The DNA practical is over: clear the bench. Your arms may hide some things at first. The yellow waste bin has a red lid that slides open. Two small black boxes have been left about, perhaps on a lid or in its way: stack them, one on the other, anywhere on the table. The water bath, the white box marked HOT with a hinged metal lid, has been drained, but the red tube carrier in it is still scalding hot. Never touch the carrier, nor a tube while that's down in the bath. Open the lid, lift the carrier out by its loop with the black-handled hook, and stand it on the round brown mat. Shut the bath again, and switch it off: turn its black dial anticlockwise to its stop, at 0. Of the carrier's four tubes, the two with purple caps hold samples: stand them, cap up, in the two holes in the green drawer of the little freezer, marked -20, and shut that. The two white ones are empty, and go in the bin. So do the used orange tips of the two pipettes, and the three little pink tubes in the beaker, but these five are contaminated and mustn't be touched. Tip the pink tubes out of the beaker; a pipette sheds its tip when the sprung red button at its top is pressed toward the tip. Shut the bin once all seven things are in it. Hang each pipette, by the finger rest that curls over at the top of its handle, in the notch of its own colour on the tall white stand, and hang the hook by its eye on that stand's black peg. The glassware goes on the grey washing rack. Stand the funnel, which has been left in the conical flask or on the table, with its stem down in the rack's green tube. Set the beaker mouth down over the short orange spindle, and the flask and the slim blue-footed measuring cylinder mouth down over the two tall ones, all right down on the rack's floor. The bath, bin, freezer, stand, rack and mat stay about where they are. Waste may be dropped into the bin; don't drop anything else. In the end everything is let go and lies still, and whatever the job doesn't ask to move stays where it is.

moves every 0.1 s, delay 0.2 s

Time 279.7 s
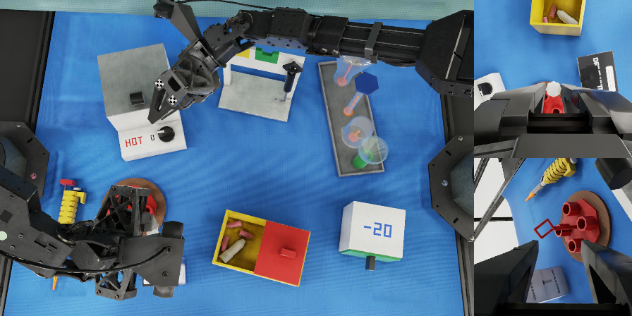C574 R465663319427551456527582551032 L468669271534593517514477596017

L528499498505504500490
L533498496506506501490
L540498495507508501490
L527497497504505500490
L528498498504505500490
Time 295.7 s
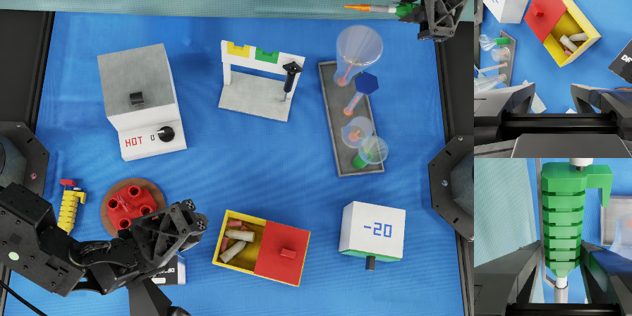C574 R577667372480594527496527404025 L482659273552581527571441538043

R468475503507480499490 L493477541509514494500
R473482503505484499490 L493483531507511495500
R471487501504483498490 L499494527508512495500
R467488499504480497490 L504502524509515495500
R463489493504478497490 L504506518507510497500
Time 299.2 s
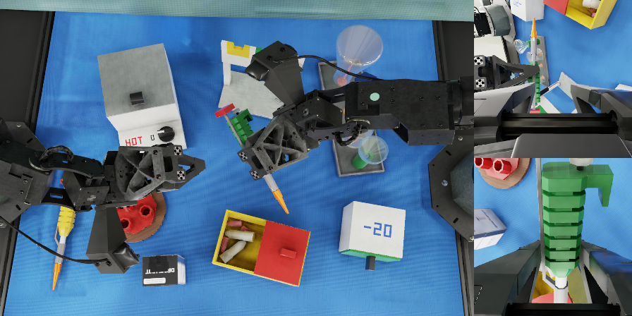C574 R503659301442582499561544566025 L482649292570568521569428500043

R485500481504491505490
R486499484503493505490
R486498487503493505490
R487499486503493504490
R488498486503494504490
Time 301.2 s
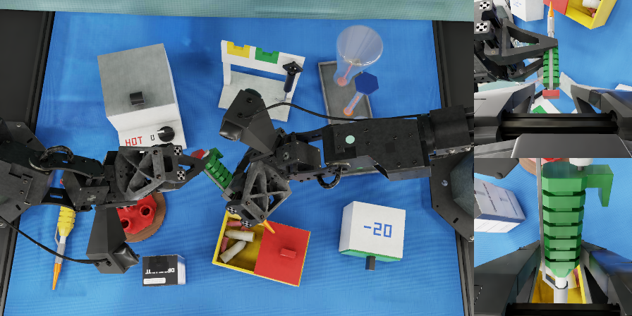C574 R494662288436577493538539584025 L482649292570568521569428500043

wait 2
L506503501501501501500
L512506502502502502500
L515508503
L515505503
L513502502
L510499501
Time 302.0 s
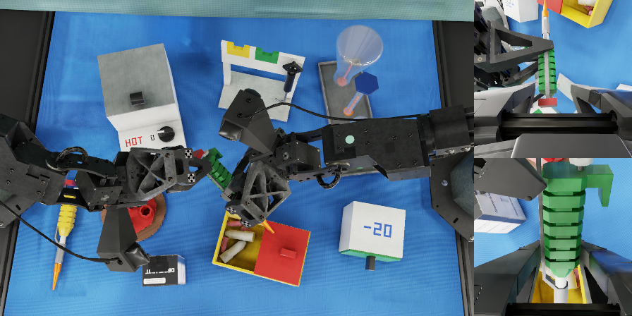C574 R494662287436577493538539584025 L485653293568570521572431497043

L509498501
L509498501
L509498501
L510498502
L509499502
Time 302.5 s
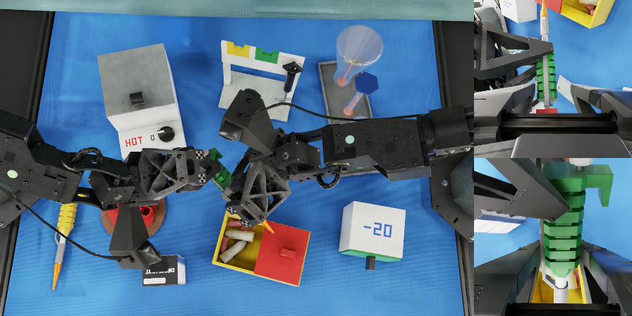C574 R494662287436577493538539584025 L487656294568570521572431497043

L507497501
L506494500
L505493500
L504493500
L504494499
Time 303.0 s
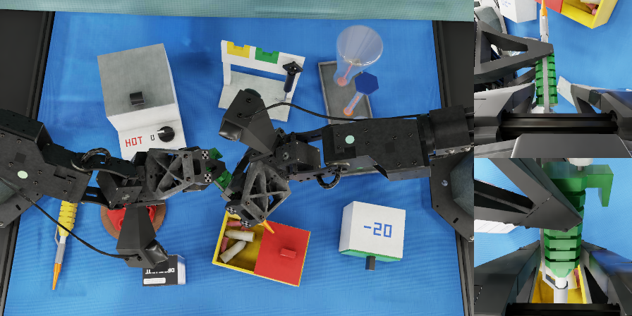C574 R494662287436577493538539584025 L489658294568570521572431497043

L504494499
L503495500
L501497500
hold
hold
hold
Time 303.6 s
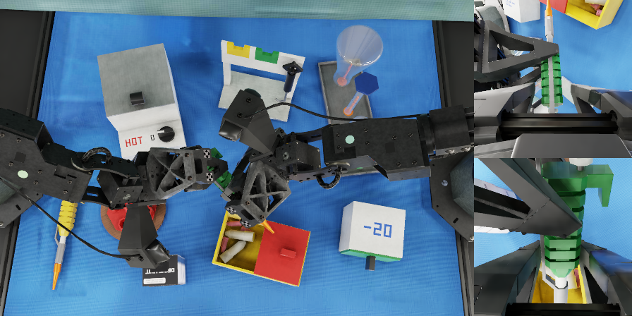C574 R494662287436577493538539584025 L490656294569569521571430498043

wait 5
L500499500500500500460
L500499500500500500460
L500499500500500500470
L500499500500500500477
L500499500500500500477
L500500500501500500477
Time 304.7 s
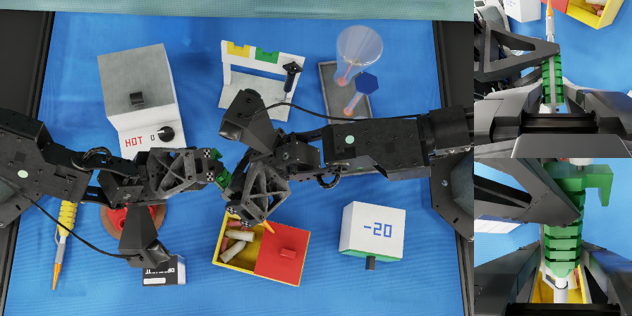C574 R494662287436577493538539584025 L490656294569569521571430498024

hold
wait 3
R500501500499500500520
R500501500500500500520
R500501499500500500517
hold
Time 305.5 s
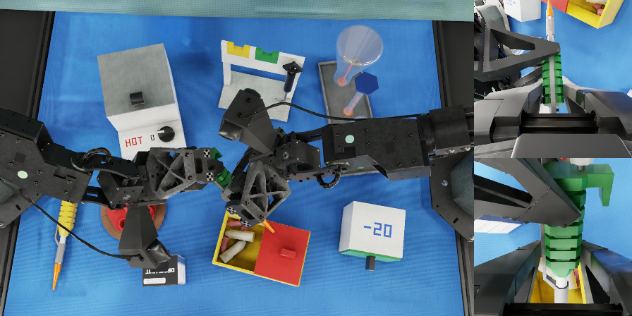C574 R494662287436576493538540584034 L490656294569569522571430497024

hold
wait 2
R507493501
R513486502
R519478502
R521475503
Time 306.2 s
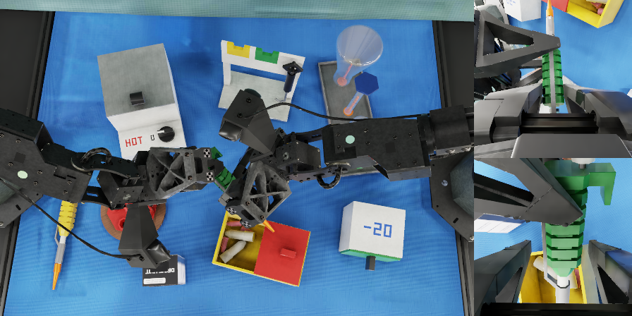C574 R495661287436577493538539584044 L490656294569569522571430497024

R515483503
R508492502
R507489510500496497500 L497496496505505503490
R509482518501491494500 L493493493510510507490
R500472525499488495460 L493491492512514507490
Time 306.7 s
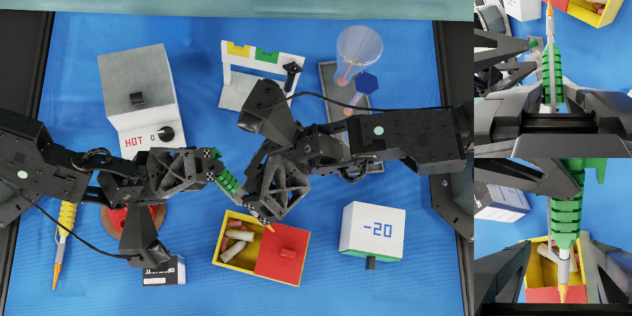C574 R500655287437577492537539585044 L490656294569569522571430496024

R492468526497486497460 L494491492512516506490
R483474523494483498470 L500497493512516506490
R477481521492482498489 L504502493512516506490
R475485516491481500500 L510506493512517506490
R476485512491480502500 L514510493513517506490
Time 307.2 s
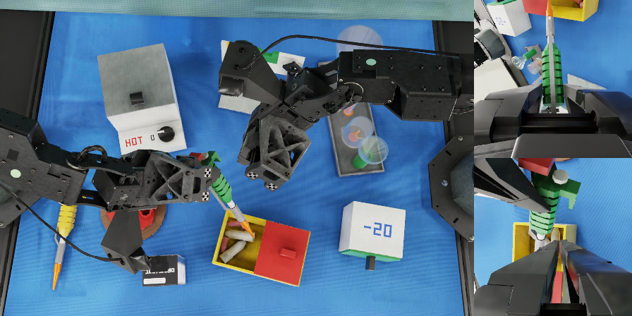C574 R498646296446580476517538591000 L489654292566572520574441468024

R477486502490480503500 L510506495508511503490
R480486497491482504500 L505504499503505501490
R485488494493487503500 L501501501
R491494493495490503500 L500500503
R495498493496492503500 L500501502
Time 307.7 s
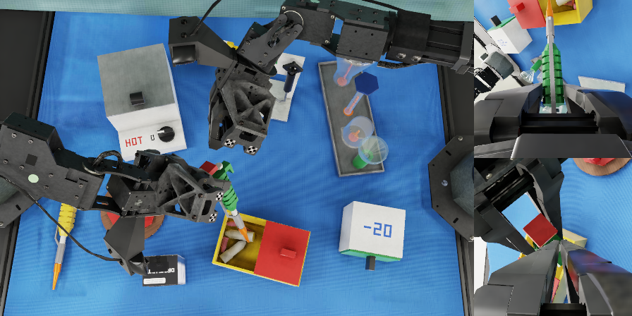C574 R488641298454575452490549587000 L493656289566573517569450448024

R497500493496493502500 L500501502
R497499493496495502500
R497498493497495502500
R498498492497494502500
R498498493497494502500
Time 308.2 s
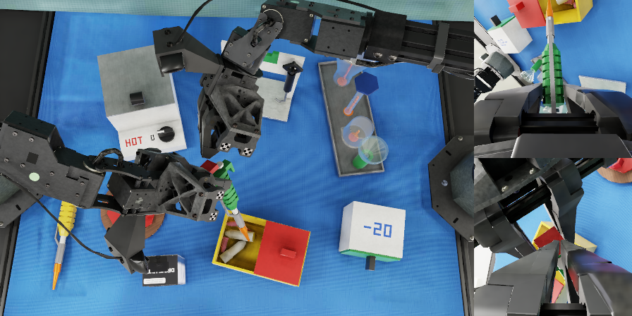C574 R486643296458572444480552583000 L493656289566573517569450448024

R498498493497495502500
R499496495498497502500
R499494496
R500494497
R500494496
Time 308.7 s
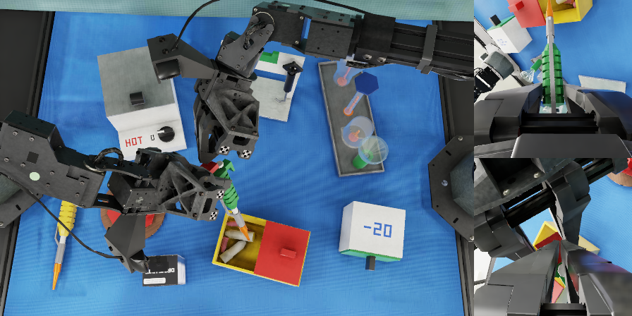C574 R486644294461570441475553581000 L493656290566573517569450448024

R500494496
R500494497
R500495498
R500496499
R500497499
R500498500
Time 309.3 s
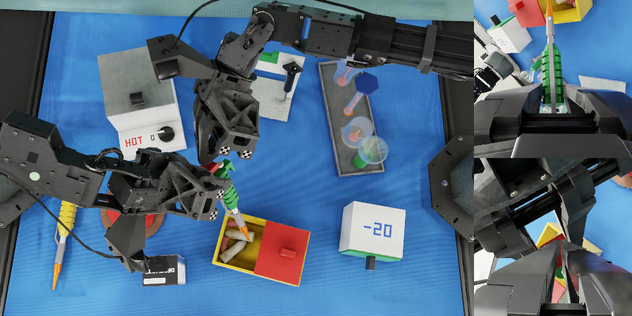C574 R485643293461570440474554580000 L493656290566573517569450448024

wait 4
R502503498501500499500
R504507496502499498500
R504506497
R504508496
R505510496
R505511496
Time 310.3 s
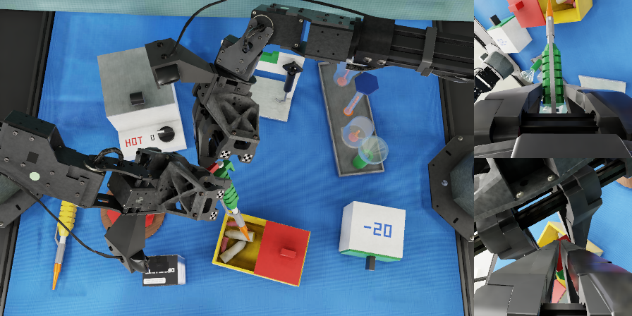C574 R486644292462570440473553580000 L493656290566573517569450448024

R505510495
R506511494
R507513493
R506512493
R504507496
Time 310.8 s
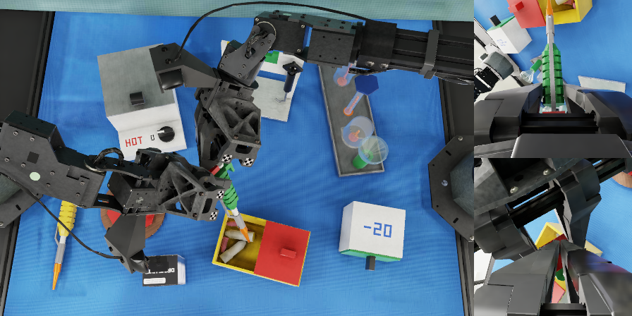C574 R486646292461570441473553580000 L493656289566573517569450448024

R504505497
R504504497
R504504497
R504504497
R504505497
